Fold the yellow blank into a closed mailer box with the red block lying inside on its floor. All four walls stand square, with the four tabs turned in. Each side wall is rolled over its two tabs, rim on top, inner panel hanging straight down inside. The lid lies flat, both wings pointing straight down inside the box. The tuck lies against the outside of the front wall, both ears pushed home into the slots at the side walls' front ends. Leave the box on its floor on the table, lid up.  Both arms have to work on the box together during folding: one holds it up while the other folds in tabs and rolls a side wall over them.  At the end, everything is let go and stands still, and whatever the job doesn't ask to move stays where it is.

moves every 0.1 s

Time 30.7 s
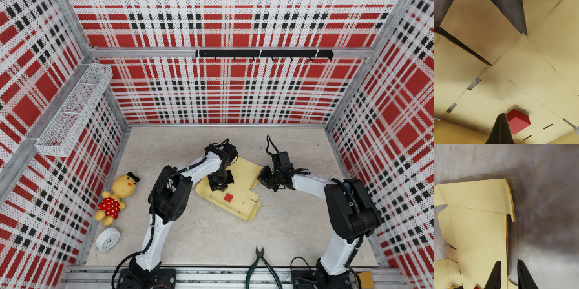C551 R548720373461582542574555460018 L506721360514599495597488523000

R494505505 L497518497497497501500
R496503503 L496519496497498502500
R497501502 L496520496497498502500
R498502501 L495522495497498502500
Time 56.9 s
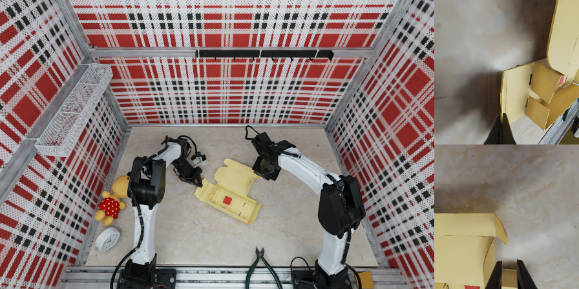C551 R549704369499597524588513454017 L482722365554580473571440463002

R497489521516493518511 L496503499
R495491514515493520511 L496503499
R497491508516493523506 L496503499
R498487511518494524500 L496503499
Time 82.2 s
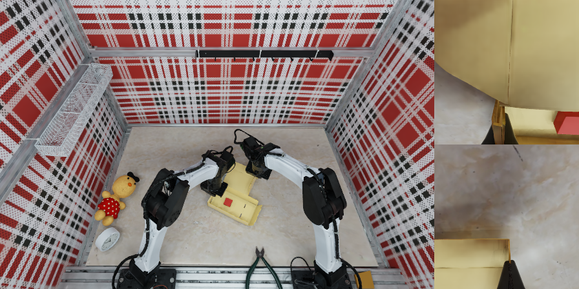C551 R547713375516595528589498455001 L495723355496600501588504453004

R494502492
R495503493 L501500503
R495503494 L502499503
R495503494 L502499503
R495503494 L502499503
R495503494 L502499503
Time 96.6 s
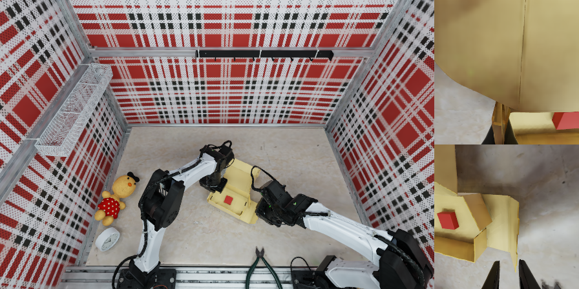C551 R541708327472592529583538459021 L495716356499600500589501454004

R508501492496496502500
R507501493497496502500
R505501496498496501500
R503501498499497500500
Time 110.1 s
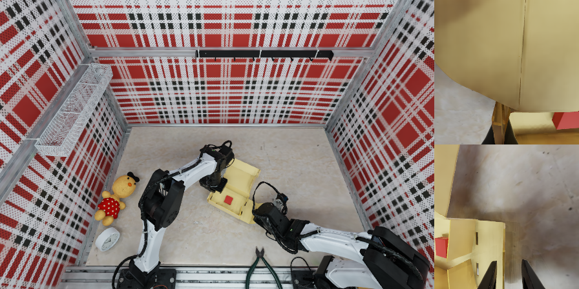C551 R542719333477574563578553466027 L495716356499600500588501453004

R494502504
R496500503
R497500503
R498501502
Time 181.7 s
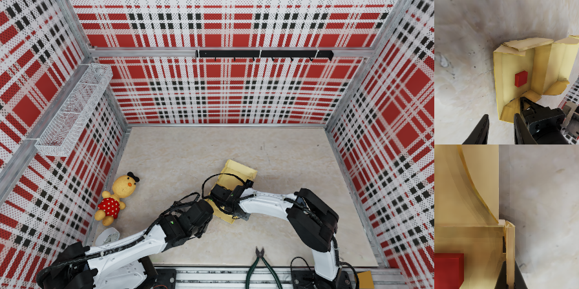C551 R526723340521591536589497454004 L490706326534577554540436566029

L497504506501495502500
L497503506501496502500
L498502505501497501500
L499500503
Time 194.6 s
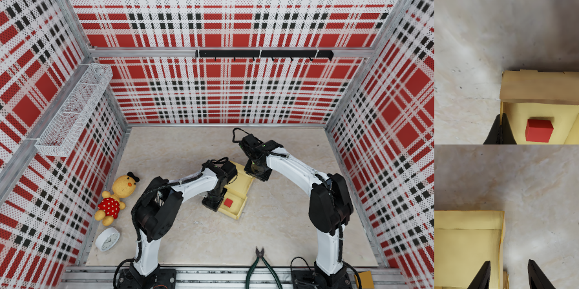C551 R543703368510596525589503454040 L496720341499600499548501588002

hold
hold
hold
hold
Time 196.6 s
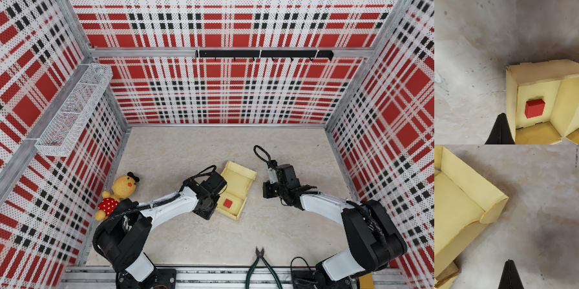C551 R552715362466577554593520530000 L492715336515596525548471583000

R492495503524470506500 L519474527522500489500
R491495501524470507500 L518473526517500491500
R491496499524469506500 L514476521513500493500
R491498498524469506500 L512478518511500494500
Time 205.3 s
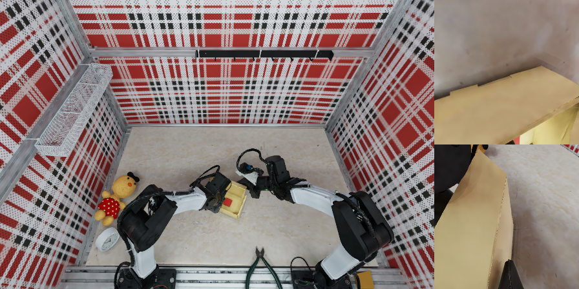C551 R520700357419553525530501595000 L502726351523589538545455577000

R503494494 L494509491496500503500
R503493495 L494509491496500503500
R502493496 L494509491496500503500
R501496497 L494509491496500503500
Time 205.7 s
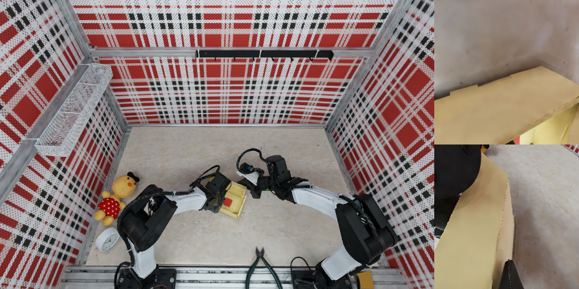C551 R521699356420554525530500595000 L502726351523589538545455577000

L494509491496500503500
L494509491496500503500
L494509491496500503500
L494509491496500503500
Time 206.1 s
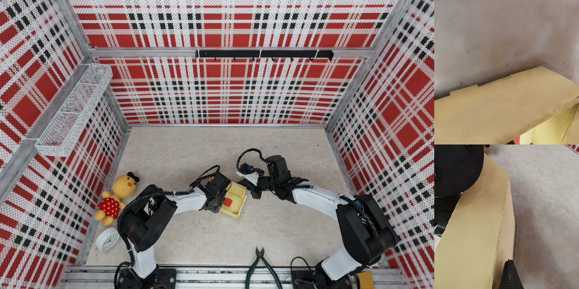C551 R521699355420554525530500596000 L502726351523589538545455577000

L494509491496500503500
L493496489496500503500
L491483486496500503500
L488470481496500503500
L488459478497500502500
L493447483
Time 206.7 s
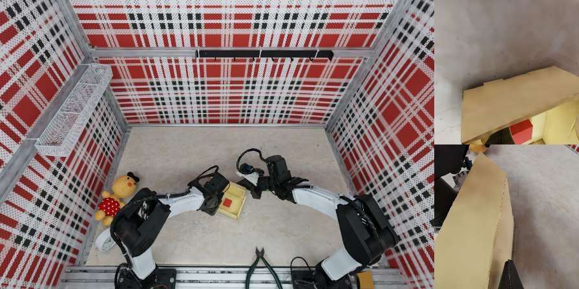C551 R521699355420554525529500596000 L497722345517593532548463580000

L496441487503500497500
L501451479508500494500
L505460470513500491500
L506470470514499491500
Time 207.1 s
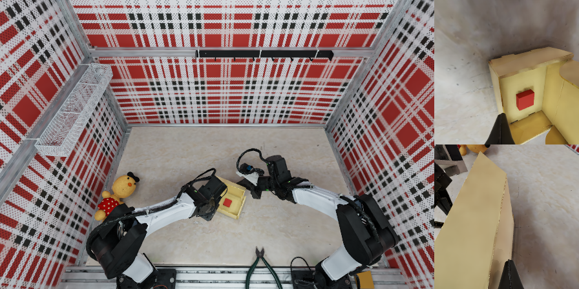C551 R521699355420554525529500596000 L495713335520592534550460577000

L505481476516497490500
L508486487518495488500
L507488492518495488500
L512487500519495487500
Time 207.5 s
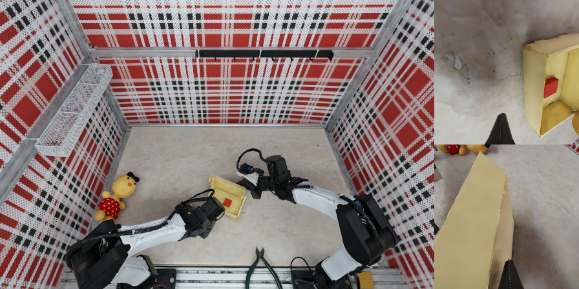C551 R521699355420554525529500596000 L493717324522588541549453574000

L517485509520495485500
L517486511519496485500
L516482513516496486500
L518478514515496486500
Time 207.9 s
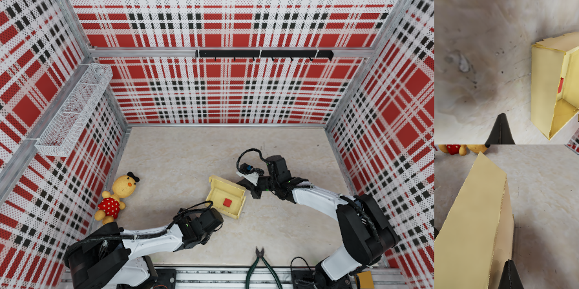C551 R521699355420554525529500596000 L493721323526583549546445569000

L519477514514497486500
L517481511514497487500
L515483509513497488500
L515484508513497488500
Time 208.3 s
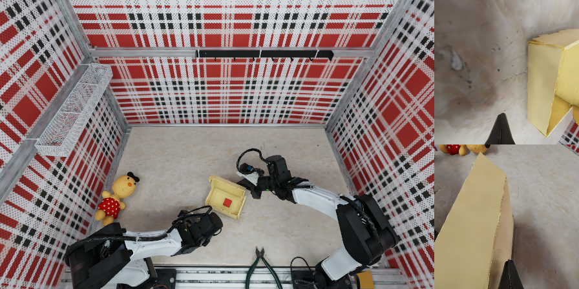C551 R521699355420554525529500596000 L494722323529579554544438565000

L515483509512497489500
L514482510510497490500
L513480511509497490500
L512479511508498491500
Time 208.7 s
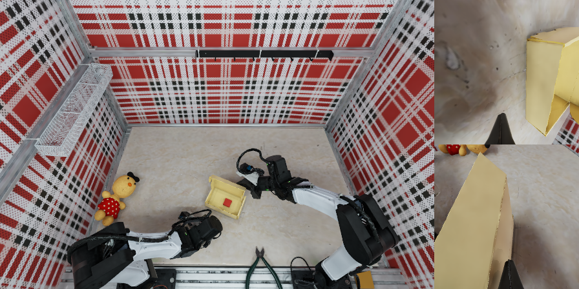C551 R521698355420554525529500596000 L495722323531575558542435563000

L511481509507498492500
L511481509506498493500
L511481508506498493500
L510482507505498493500
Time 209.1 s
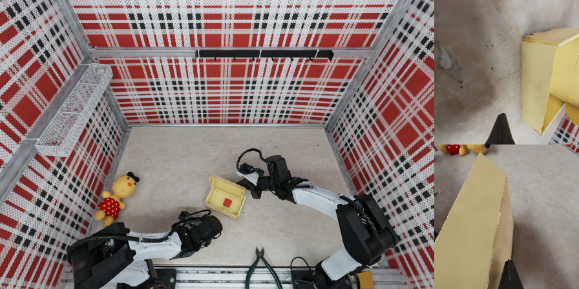C551 R521698355420554525529500596000 L496721324532573560540432562000

L509484506504499494500
L507487505503499495500
L505492503502500497500
L503496502
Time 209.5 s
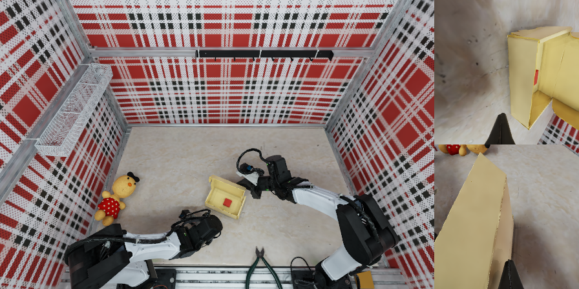C551 R521698355420554525529500596000 L497718325535570562536429560000

L502498500
hold
hold
hold
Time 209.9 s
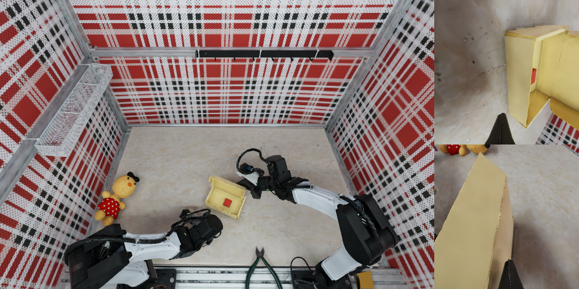C551 R521698355420554525529500596000 L498717325535569563535428560000

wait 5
L503505506501500500500
L507508512504500499500
L511512517505500498500
L513512520507500497500
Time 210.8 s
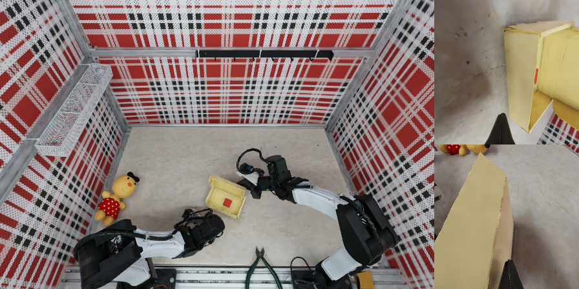C551 R521698355420554525529500596000 L500720327536568564536427558000

L513510522508500495500
L514508523509500494500
R492500495499501497500 L509504517507500495500
R484501491498502493500 L505500511505500497500
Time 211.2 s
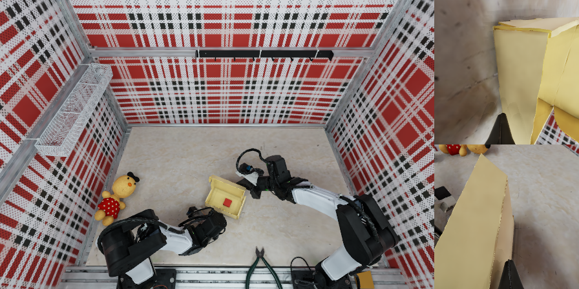C551 R519698355420555524529499596000 L504723332539563567532422554000

R483504484497502491500 L502497506504500498500
R489511481496503490500 L499500504
R497519480495505490500 L498502503
R499525480494505489500 L497503503
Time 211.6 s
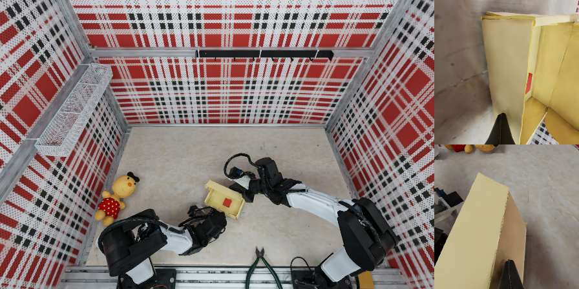C551 R512697349423559524527497596000 L506722333541561568531420552000

R503524484494504491500 L496504502
R507523489494504492500 L495504501
R510520494495504494500 L496504500
R510518495495504495500 L496504499
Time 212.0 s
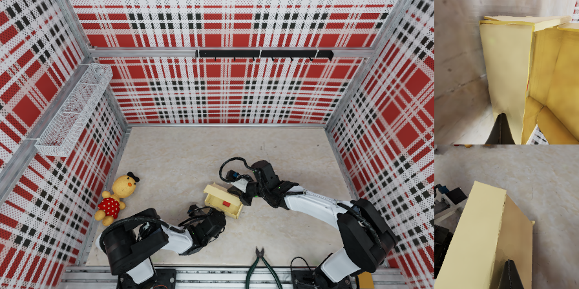C551 R511698348425561524528497596000 L505722334540560569531420551000

R509517495496503495500 L490501485497500503500
R509516495496503495500 L483498472494500504500
R508514495497502496500 L479494464492500504500
R505509496497501497500 L483493467492500503500
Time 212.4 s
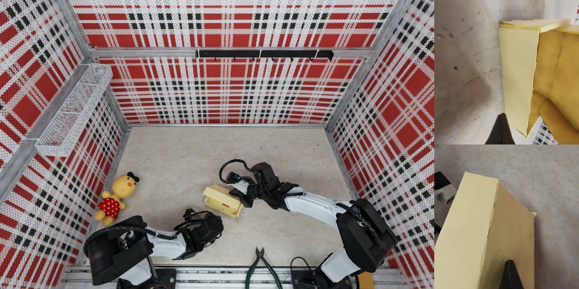C551 R513702346427564524531499595000 L501720328540562567533422553000

R500513495 L483497476490499505500
R497516495 L483502482488498508500
R495519494 L486501485488498508500
R494516497 L494497488490499505500
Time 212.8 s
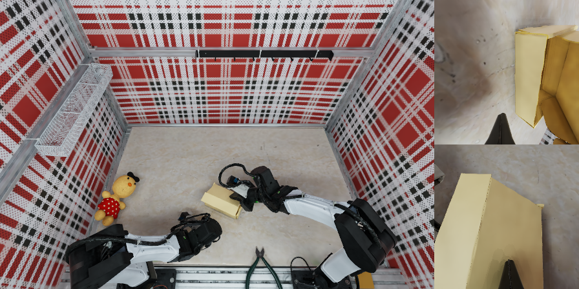C551 R514706344429566523531500595000 L496719324534570563537428559000

R494514500 L497494488490500504500
R494513501 L497493487489501503500
R495513501 L498492487489501503500
R495513500 L498491487489501502500
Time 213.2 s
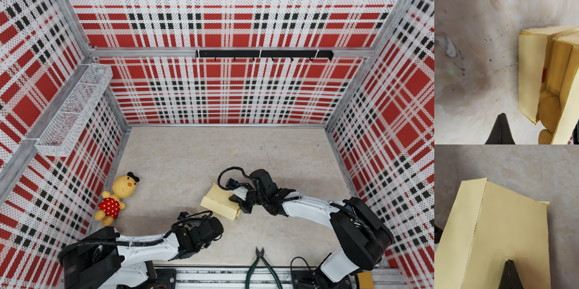C551 R513708343428566523531500595000 L495717322531575558540434564000

R496513502 L498495489491500502500
R496514503 L498496491493500500500
R497514503 L500497493495500499500
R497511503 L502495495496500498500
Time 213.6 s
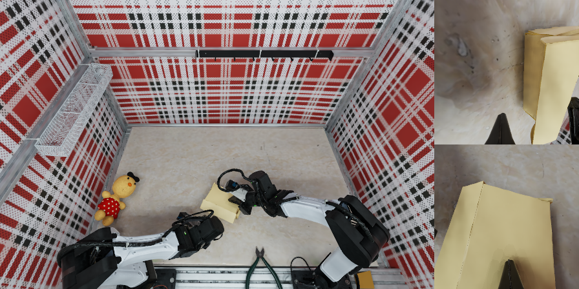C551 R513711343428566523531500595000 L494717320529578556542438566000

R497508503 L503495496497500498500
R497505503 L504494497497500497500
R497505503 L504494498498500497500
R497505502 L503495499
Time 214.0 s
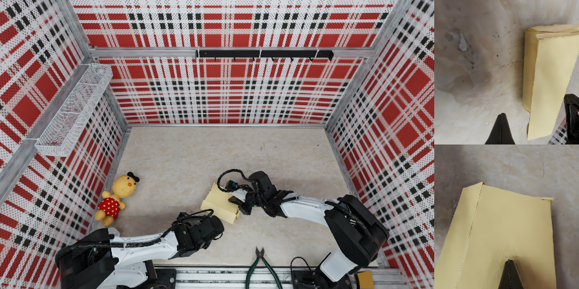C551 R513711343428566523531500595000 L495716320530579554541438567000

R497505502 L502498499
R498505502
R499503501
hold
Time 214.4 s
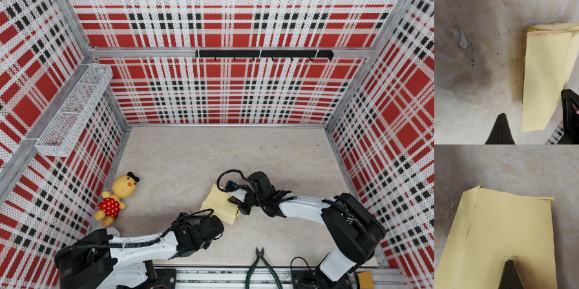C551 R512713344428566523531500595000 L495716319530579553540439568000

hold
hold
R500496499500500500514
R500493499500500500512
R502493505498503499540
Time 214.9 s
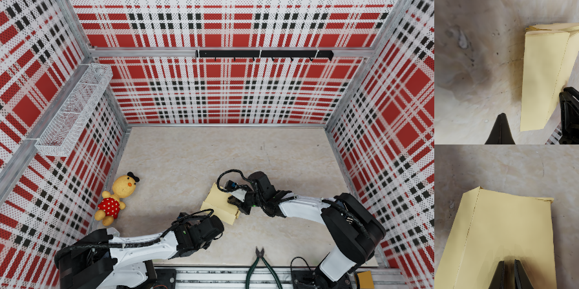C551 R512713344428566523531500595020 L495716319531579553540439568000

R504493510495506497538
R506491516493508496523
R506491520491510495500
R507499516493508496500 L497506506498500502500
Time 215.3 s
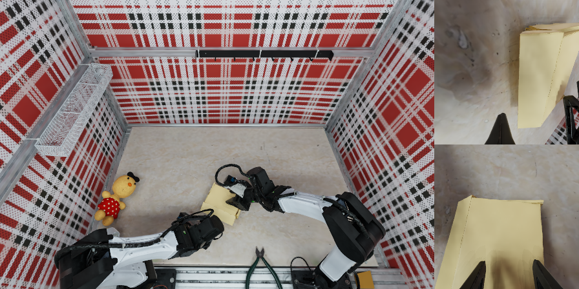C551 R512710347431568524536504593050 L495716319530579553540439568000

R508507508494506496500 L495511511495500503500
R507509502496503497500 L495511510495501503500
R505507502497502498500 L498510508495502503500
R504506502498502499500 L500508506496504502500
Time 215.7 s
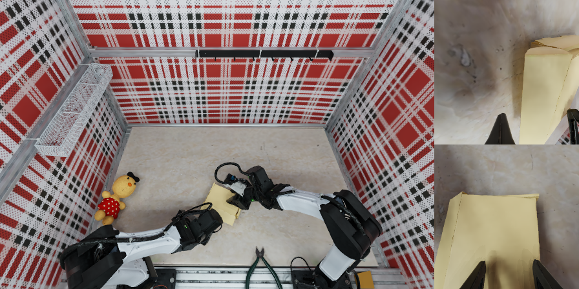C551 R513713348433570523538506592050 L493719323526583550541444572000

R504506502 L500508507496503502500
R504506503 L499508506496503502500
R504504503 L501506504497503501500
R504505504 L503504504498503500500
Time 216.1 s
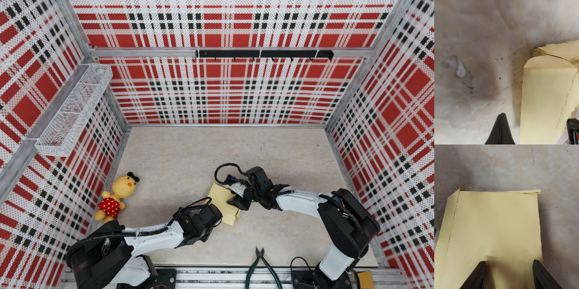C551 R513714348433571523539507592050 L492721325525585547542447574000

R504505505 L504504504
R504507505 L504504505
R505508505 L505503507
R504506504 L504502505
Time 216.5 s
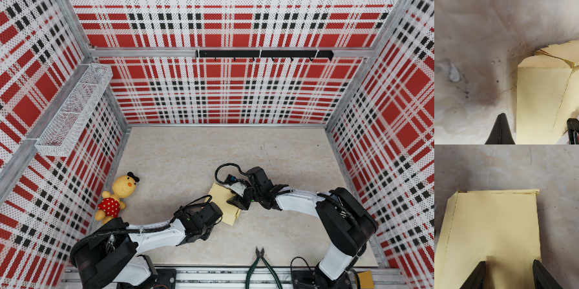C551 R514715349433570524539506592050 L493722326525585546543448574000

R504504502 L503501503
R504504501 L502501501
R504504500
R504504500
R504504500
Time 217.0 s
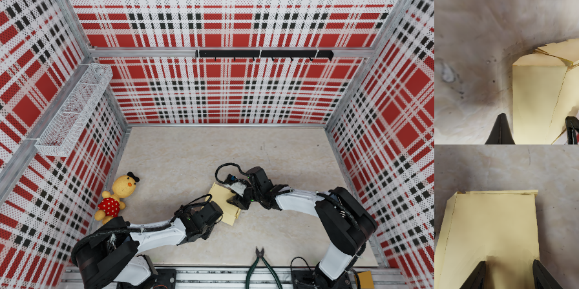C551 R514715349433570524539506592050 L493722327526585546543448573000

R504504500
R504503500
R503504499
R502504498
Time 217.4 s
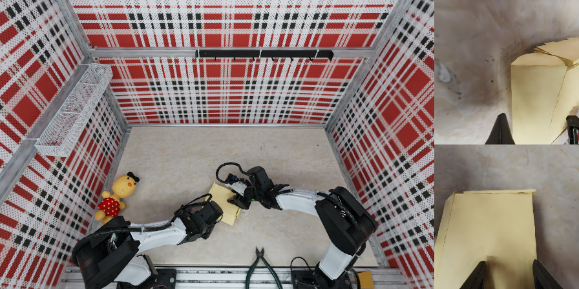C551 R514716350433570524540506591050 L494722327526585545544447573000

R502503498
R502503498
R502503498
R502503498
R502503498
R502503498
R502503498
R502503498
R502503498
R502503498
R501503498
R501502499
R501502499
R501502499
R501502499
hold
R501502499
hold
L500500501496500503500
L500500502492500505500
L501498504488500507500
L504495505487501507500
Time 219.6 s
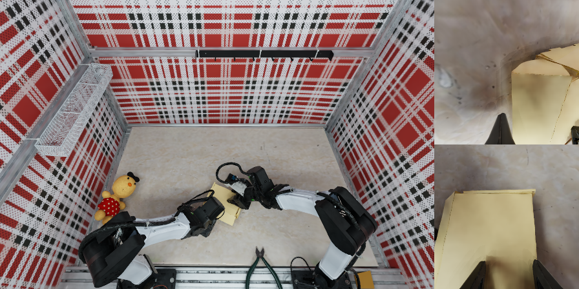C551 R514716350433570524540506592050 L494723329521589540545455577000

L504499504490501505500
L503505502493502504500
L504506505496502502500
L506503509
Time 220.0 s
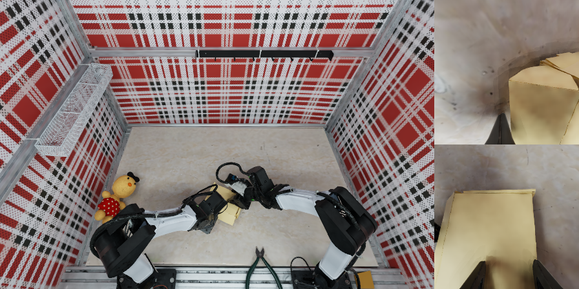C551 R514716350433570524540506592050 L494726330517593532547464581000

L508498509
L509495509
L510494510502501498500
L511493513502501498500
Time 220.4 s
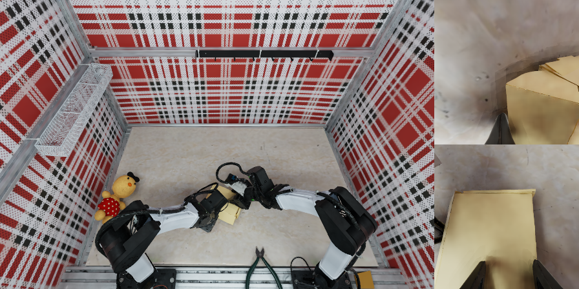C551 R514716350433570524540506592050 L494727331516594531547465581000

L511493514502501498500
L512492515502501498500
L511493513502501498500
L510493510502501498500
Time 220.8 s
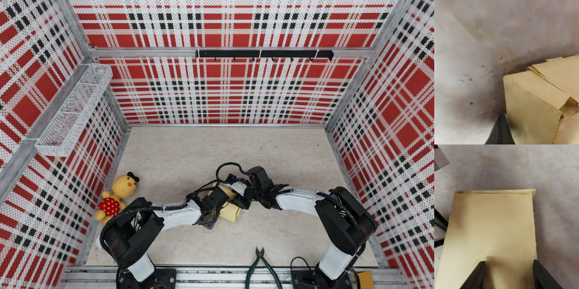C551 R514716350433570524540506592050 L495726334516594531547465581000

L508493507
L507493506502501498500
L507493506
L507493506
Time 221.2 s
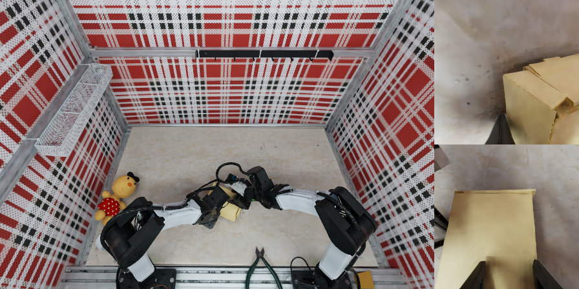C551 R514716350433570524540506592050 L496726334517593532547464580000

L506494505
L504496503
L502498502
hold
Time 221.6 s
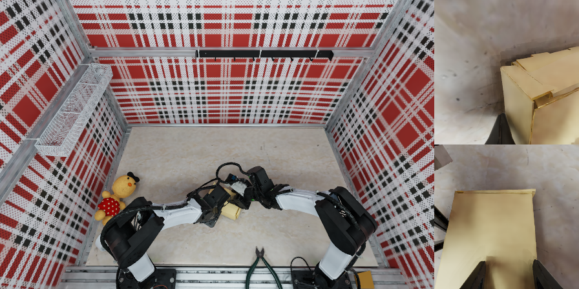C551 R514716350433570524540506592050 L497725335518593533547463580000

hold
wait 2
R501492499 L498498493
R501483499 L497495487
R511483502501504498460 L506491482497501502500
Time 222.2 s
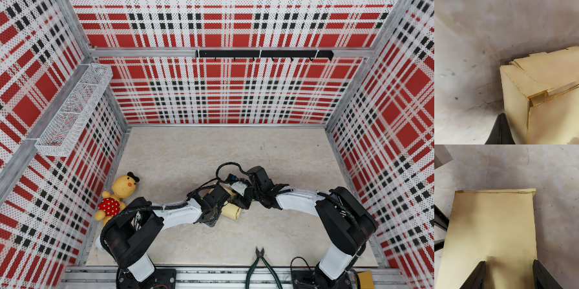C551 R515716350434571524540507591040 L498724335518593533548462580000

R520484506502508498460 L513489479494501503500
R525484509505511500470 L520487478491502505500
R526482512507513501490 L522489479490501506500
R526481515508514501500 L518495476488501509500
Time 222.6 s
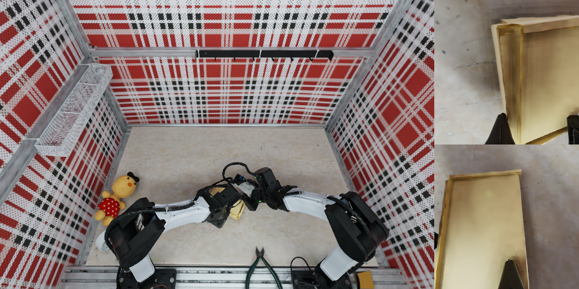C551 R524716349440575528548506587000 L507719331518594528552467579000

R523481518509514501500 L514497475488500509500
R517480519509512502500 L507499478489499508500
R512485519509508502500 L499502483492498507500
R509488520508506503500 L495505487494498506500
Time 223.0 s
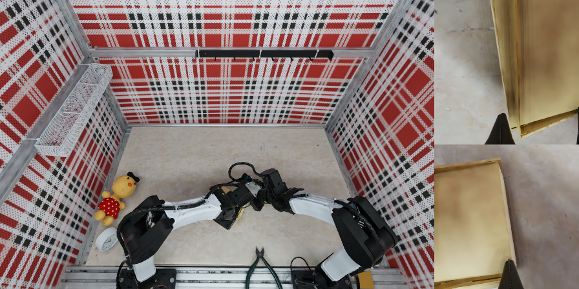C551 R530716350443575534556504583000 L512717328515597521554474580000

R507491519508504503500 L495505489495499505500
R506492517507503502500 L497504491496499504500
R500493514507502502500 L498502492497499503500
R495492513508500503500 L499502493497499503500
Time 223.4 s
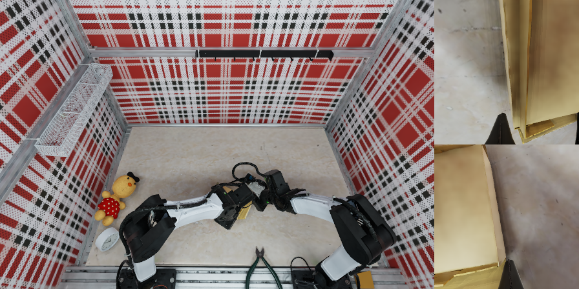C551 R535720351447578535560505580000 L512717328513597520554476581000

R490487515510499505500 L499503493497499503500
R487484517512499506500 L500503493497499503500
R486479520513498507500 L499503492498499503500
R485475521513498508500 L498503492498499503500
